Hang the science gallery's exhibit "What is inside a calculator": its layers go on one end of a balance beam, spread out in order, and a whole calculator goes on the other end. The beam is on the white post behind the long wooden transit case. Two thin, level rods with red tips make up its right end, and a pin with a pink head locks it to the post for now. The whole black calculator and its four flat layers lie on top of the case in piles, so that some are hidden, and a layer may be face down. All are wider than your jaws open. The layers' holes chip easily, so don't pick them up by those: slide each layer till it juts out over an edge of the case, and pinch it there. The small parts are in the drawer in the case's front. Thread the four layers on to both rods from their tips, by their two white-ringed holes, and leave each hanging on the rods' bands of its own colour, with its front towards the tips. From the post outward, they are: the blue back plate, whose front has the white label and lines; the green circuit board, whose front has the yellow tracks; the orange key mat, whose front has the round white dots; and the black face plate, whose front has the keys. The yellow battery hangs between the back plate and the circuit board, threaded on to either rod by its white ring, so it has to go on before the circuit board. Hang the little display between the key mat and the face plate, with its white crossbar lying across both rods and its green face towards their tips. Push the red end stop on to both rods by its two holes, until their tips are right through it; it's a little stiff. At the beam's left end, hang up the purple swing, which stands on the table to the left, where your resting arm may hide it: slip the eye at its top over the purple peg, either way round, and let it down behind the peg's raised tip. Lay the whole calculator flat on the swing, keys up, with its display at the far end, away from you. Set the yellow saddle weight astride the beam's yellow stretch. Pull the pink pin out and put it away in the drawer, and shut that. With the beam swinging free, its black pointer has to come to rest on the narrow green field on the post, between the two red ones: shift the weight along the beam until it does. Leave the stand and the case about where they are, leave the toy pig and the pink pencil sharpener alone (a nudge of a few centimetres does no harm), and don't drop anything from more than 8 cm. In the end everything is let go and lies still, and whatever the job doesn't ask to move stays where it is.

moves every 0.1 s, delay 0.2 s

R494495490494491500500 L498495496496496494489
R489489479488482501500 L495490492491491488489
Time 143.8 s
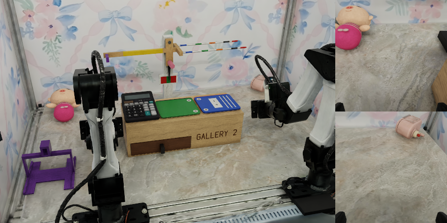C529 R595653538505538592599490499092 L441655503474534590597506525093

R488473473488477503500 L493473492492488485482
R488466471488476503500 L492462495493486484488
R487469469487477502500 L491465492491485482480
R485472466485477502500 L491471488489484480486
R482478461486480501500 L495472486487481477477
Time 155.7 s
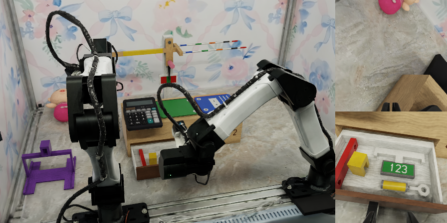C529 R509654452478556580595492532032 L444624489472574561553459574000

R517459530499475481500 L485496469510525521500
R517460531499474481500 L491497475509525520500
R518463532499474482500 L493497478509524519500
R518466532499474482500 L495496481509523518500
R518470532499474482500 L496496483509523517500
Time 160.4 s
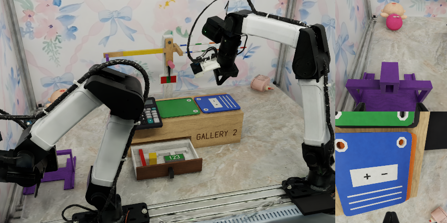C529 R544622520492594533479466592000 L411644447481535592598500520049

R486522534 L481505520500496503500
R485523536 L486507524500498504500
R486525534 L488508525501498503500
R490525525 L489506520500498503491
R492522519 L493506517500499502491
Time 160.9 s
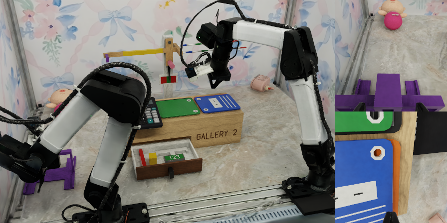C529 R541629530493594534480466592000 L410648455483536592598499519049

R494517512 L494503510500499502494
R497517507499500500500 L495501506
R499519503 L495500502500498502460
R500519501 L497500502500499502460
R500518501497499499500 L498502502500499501475
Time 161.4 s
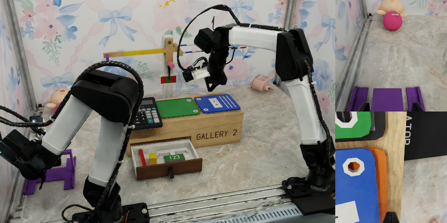C529 R539635535492593535480464591000 L408650460483535592598499519033

R500514501 L499502502499500501475
R498508500 L499502502499500500475
R498508496
R500508490499500500500
R501507485
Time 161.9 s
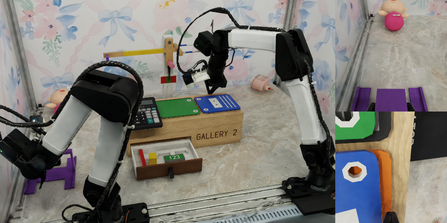C529 R539638535493594535480465591000 L408650461482535592598501519026

R503500482
R503500477
R503500475
R503500475
R503501478
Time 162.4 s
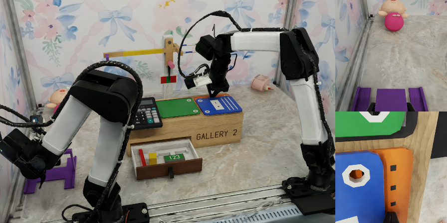C529 R541640530493593535480464591000 L408650461482535592598501519026

R503501481
R503501483498500500500
R502501484
R501501487
R501501490
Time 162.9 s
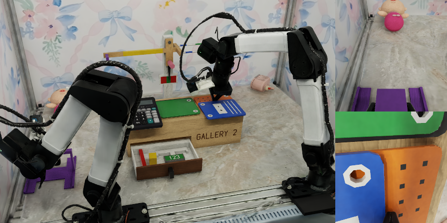C529 R542640524493593535480464591000 L408650461482535592598501519026

R500501493
R500500494
R501500497497499499500
R502499501497499498500
R502494502497499498500
R501489503497499498500
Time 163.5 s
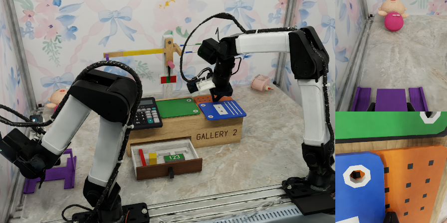C529 R543640523493593535480464591000 L408650461482535592598501519026

R499493502497499499500
R499496502497499499500
R499500502497499499500
R498498503
R497496505
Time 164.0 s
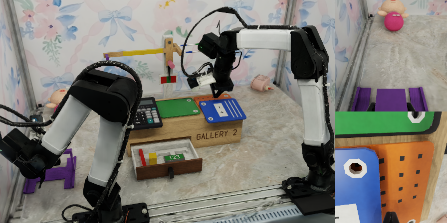C529 R543635522494594534480465592000 L408650461482535592598501519026

R497496505
R497497505499499500500
R499501504
R499504503
R499504503
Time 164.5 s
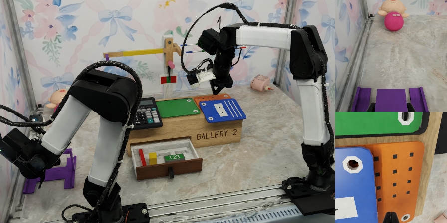C529 R542632523493594535480465591000 L408650461482535592598501519026

R499504503
R499504503
R499504503
R499503503
R499501502
R499499501
hold
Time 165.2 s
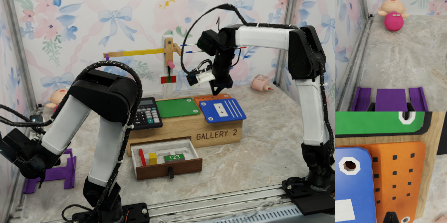C529 R542633524494594533479466592000 L408650461482535592598501519026

hold
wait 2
R497493499511502503500 L505490499500499496490
R495486498522503506500 L509481499499499492490
R498481491528503508500 L509467500499498493490
R498470486532503510500 L507458503500499495490
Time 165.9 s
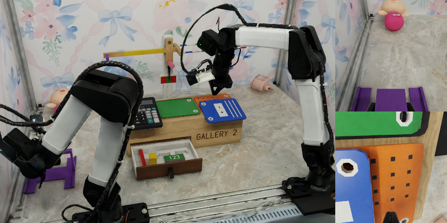C529 R542634524493593535480464591000 L408649461482537591598500520026

R498465488533504512500 L506445510501500500490
R500467489532505512500 L506435515502501503490
R501472489531506511500 L507429519503502505490
R502474488530506511500 L508428519503501505490
R503474488530506511500 L508428520503501505490
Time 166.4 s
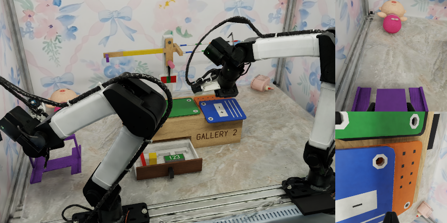C529 R543631513487578561481437576000 L412636462482543588597492524026

R504472488530507512500 L508428520503500506490
R506472485532508513514 L508429523503500507490
R507472482533508515508 L509431525504499509490
R509476477533508515511 L510439528505499509490
R511478475533509515500 L509446529505498509490
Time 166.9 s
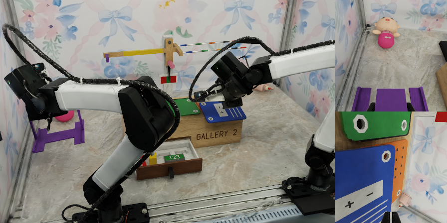C529 R544629503482555582484417553007 L416615470482546587597493524026

R512482472531508515513 L508454531506498509490
R513485470530508515510 L507457534506498509490
R513485475525507514510 L507460537507498509490
R512484480521506514505 L508458540508498509490
R510488484516506513507 L509457541509498508490
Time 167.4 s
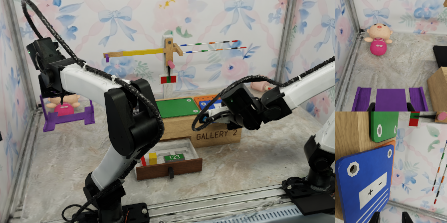C529 R546631490477524594488403522024 L423607481482551584597495524026

R509497483513504511505 L509455542510498508490
R508496488509504510500 L509453542511498508490
R509492495505504510500 L510453543512498508490
R509486500503505511500 L513454542512499507490
R509488500502504509500 L516455541513500506490
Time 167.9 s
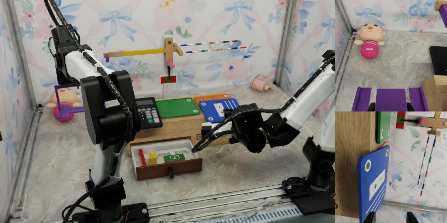C529 R546634483475507596491401505032 L430606495482557580597498523026

R509491500501504507500 L515457534513500505490
R509494500501503506500 L513459528513500504490
R507495499501503505500 L511461523513500504490
R505497499500501504500 L511462521513500504490
R502498499 L513465520512501503490
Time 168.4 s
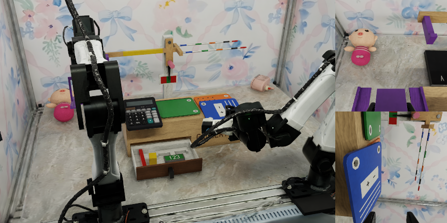C529 R547631483477504597496400503032 L438604505481558579597501523026

L515466520512501503490
L516466521512501502490
R499503500 L517466521512501502490
R499502500 L516467521512501501490
R499502500 L514469520512501501490
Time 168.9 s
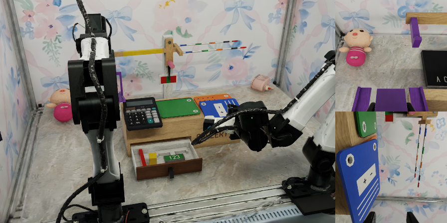C529 R548630483478503598500400503032 L444605509480560578597502523026

R499502500 L511471519511501501490
R499502500 L509472518511501501490
L507472518510501501490
L506473517510502500490
L505474517510502500490
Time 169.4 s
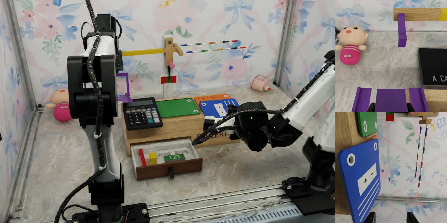C529 R549630483478503598500400503032 L448607512480562576597503524026

L505476517510502500490
L506477518509502500490
L506480518508502500490
L507483518507502500490
L507485517507502500490
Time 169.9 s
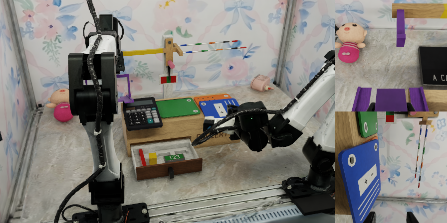C529 R548630483478503597500400503032 L449608513479564574597503525026

L507483515507503500490
L507482514508504500490
L507481513508504500490
L507480512508504500490
L507480512508504500490
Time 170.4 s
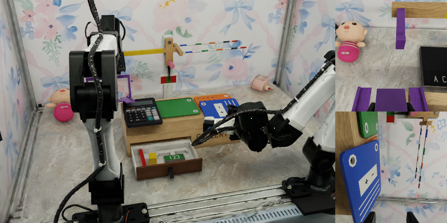C529 R548631483478503597500400503032 L449610515478565572596504526026

L507480512508504500490
L506481512508504500490
L504483510508503500490
L502485509507502500490
L501486507506501500490
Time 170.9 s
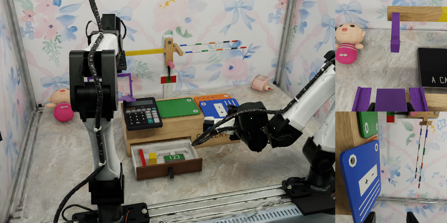C529 R548631483478503597499400503032 L450609516479564574597503525026

L500489504504501500490
L499494502
hold
hold
L499501499
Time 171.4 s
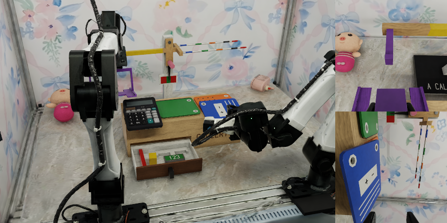C529 R548631483478503597499400503032 L451605518481560578597501523026

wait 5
R496508502500500504500 L497500503
R492516505499499508500 L494498507499501501490
R491526506499497506508 L493497511
R491526508499497506508 L491497513
R491518511499497506505 L493499511
R490511514500497505500 L494501510
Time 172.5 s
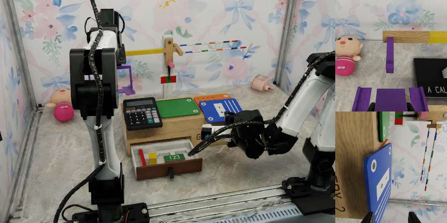C529 R547637483477504597498400504035 L450604520481559578597502522026

R492502517500498505500 L496503507
R492500517501498503500 L496504505
R493497512501498503500 L497505502
R493496510501498502491 L498505500
R493495509500498503491 L498505499
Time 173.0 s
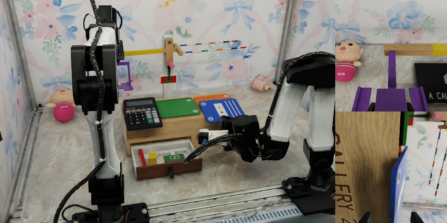C529 R546646490476505597497400505040 L448602525481559579598502522026

R493495511500498502495 L498505499
R493496511500499502493 L498505499
R493495510501500502493 L498505499
R494495510 L499504499
R495495510 L499503499
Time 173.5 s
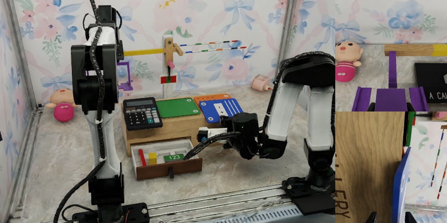C529 R545646493476506597497400505027 L448602525481559578598502522026

R495494507
R494494504501500503500
R493494502501499503500
R494494502
R495495502
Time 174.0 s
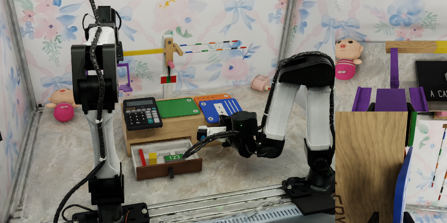C529 R545646496476506597497400505025 L448603525482561577598502522026

R495495502
R496495502
R498497501
hold
hold
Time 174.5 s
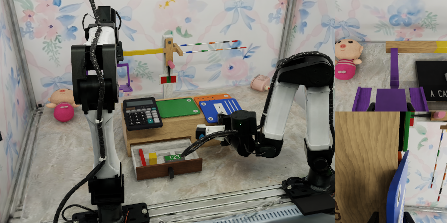C529 R544645496476505597499400504025 L448603525482561577598502522026

hold
hold
hold
R501500500499501499485 L502500502
R501499500499501497485 L504499503
R500493500499501499483 L504499505
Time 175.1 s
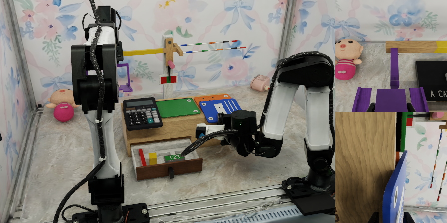C529 R544645496476504597499400504021 L448603525482561577598502522026

R501489500500500500490 L504500505
R502496499499500498495 L504501505
R503505498498500495500 L504501505
R504496497498500495500 L503500505
R504489495497500493500 L503500505
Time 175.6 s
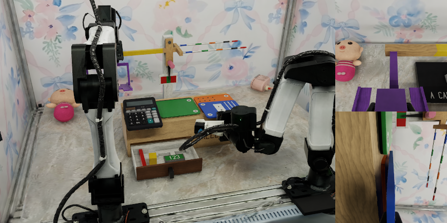C529 R543641496476503597501400503005 L448603526482561577598502522026

R506478496497499498496 L503500503
R506470499497499505496 L503500502
R511469505496499514496 L503500502
R515471509494498520496 L503500502
R521473513493498524496 L502500502
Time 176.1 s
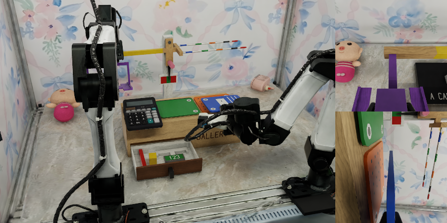C529 R545634496475505597501400506005 L448603527482561577598502521026

R524475513493498526496 L501500502
R524479513492497527496
R523484513492496526496
R523486513492495526496 L500498500
R521486513492494527496 L500498500
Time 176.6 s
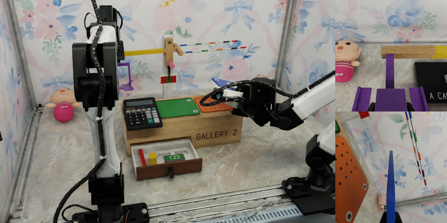C529 R555620503476503597533406511005 L448604528482561577598502521026

R520487514492494528496 L500498500
R519488515493493529496 L500498500
R520489518493493530496 L500498500
R521488520494492532496 L500498500
R522486522496492533496
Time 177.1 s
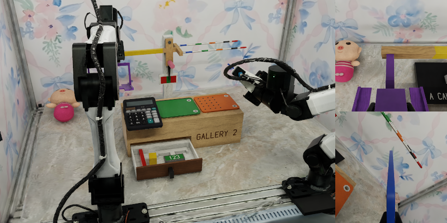C529 R568613512477502597562423516005 L448604528482561577598502522026

R521484523498491534496
R521484524500492534496
R522484526501492533496
R520482527503493531496
R519480528504494530496
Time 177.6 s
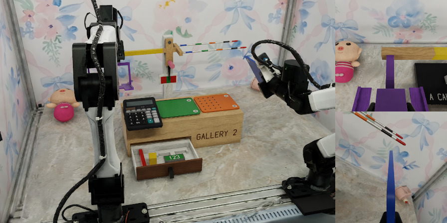C529 R584614524480503598585451519005 L448603528482561577598502522026

R514475532505496528496
R512469538507498527496
R501467548507499524496
R493469556506499522496
R482469558506499518496
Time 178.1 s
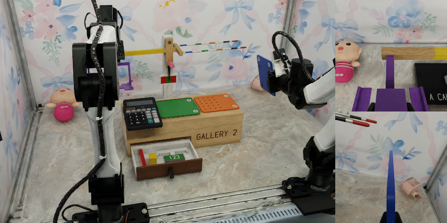C529 R594618539482506598596481519005 L448603528482561577598502522026

R477468557507499516496
R476470542508500511496
R476473528507500507496
R477477515507500504496
R476479513506500503496
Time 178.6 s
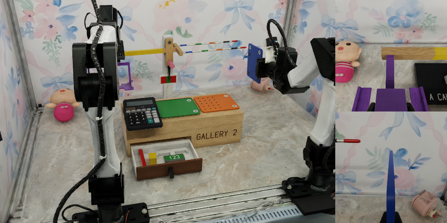C529 R588615562480504598598498520005 L448603528482561577598502522026

R483482509505500503496
R491484505505501503496
R498485501505501503496
R499485501505501502496
R499485501505501502496
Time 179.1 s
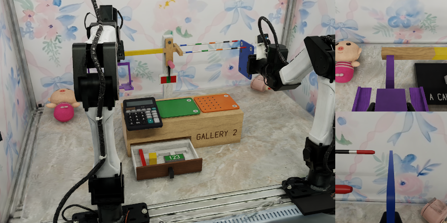C529 R581613566479502598598498521005 L448603528482561577598502522026

R499485501505501502496
R498486501504501502496
R498488500504500502496
R498492500
R499496499
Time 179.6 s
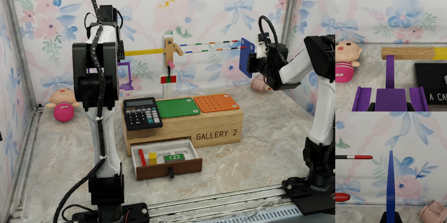C529 R582611566480499598598499520005 L448603528482561577598502522026

hold
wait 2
L500502501
L499503502501500500490
L499503503
L499504503502500501490
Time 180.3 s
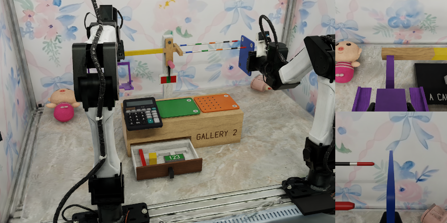C529 R581609566480497598598500520005 L448603528482560577598502522026

L499504505504500501490
L499504507506500502490
L498502508508500502490
L498500510509500503490
L498502510508501503490
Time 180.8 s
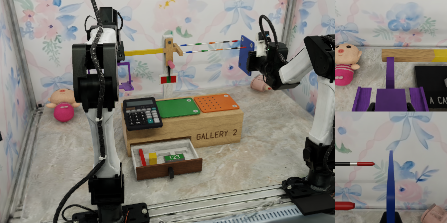C529 R581609566480497598598500520005 L448604528481557580598502522026

L498505510506501503490
L498507510505501502490
L498507510504500502490
L498506510503500501490
L498506510
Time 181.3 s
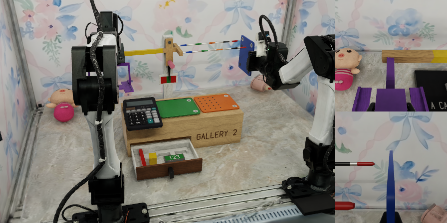C529 R581609566480497598598500520005 L448604528480552583598502522026

L498506510
L498506510
L498506510
L498506510
L498506510
L498506510
L498506510
L498506510
L498505510
L498505510
L498508505497500500490
L498511501493500499490
L498510499491500499490
L498509496489500498490
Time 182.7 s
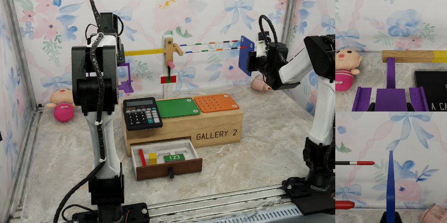C529 R581609566480497598598500520005 L448604528480552583597502522026

L499505497490500498490
L499502497491501498490
L499506498493501498490
L499512499494500499490
L499519499493500499490
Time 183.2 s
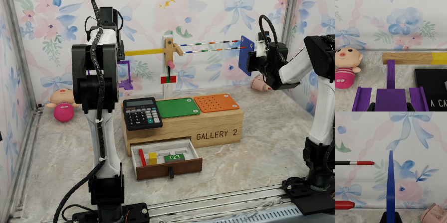C529 R581609566480497598598500520005 L448601528480555581598503522026

L498521499493500499490
L499521499493500498490
L499521499493500498490
L499521499493500499490
L499521499493500499490
L499521499493500499490
L499519499494500499490
L499515499495500499490
L499507499
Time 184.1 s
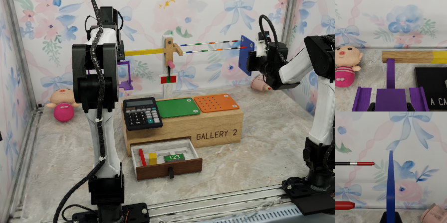C529 R581609566480497598598500520005 L448603528480557580598503522026

L499504498
L499504498
L500503498
L500503498
L500503498
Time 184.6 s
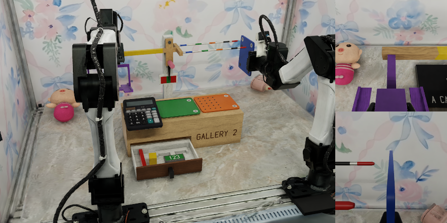C529 R581609566480497598598500520005 L448605529481559579598503522026

L500503498
L500503498
L500503498
L500503498
L500503498
L500499503503500501490
L499495508508500501490
L498494510510500502490
L498493511513500503490
L498492510513500503490
L498491508514500503490
L498490507514500504490
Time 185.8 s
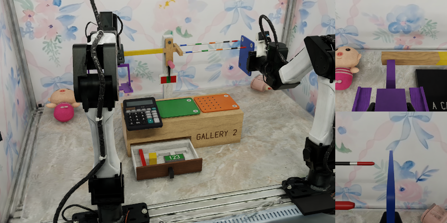C529 R581609566480497598598500520005 L447606531480554582598502522026

L498489507514500504490
L498490506514500504490
L498490506513501505490
L498494505511501504490
L498497505508500504490
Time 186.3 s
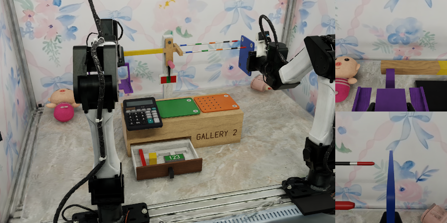C529 R581609566480497598598500520005 L447606534479544588597501522026

L497497508506500503490
L496497511504500503490
L497497510504500503490
L496496511503500503490
L497496511503500503490
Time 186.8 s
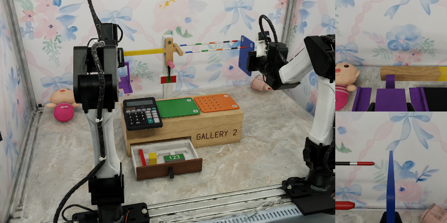C529 R581609566480497598598500520005 L446606536479538590597501522026

L496496512503500502490
L497496509502500502490
L497496506502500502490
L498492504503500502490
L499492503503500502490
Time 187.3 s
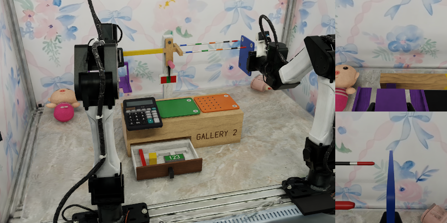C529 R581609566480497598598500520005 L446607538479539590597501523026

L499493504504500502490
L499494504504500502490
L499497503504500502490
L499500502503500502490
L499500502503500502490
L499500502503500502490
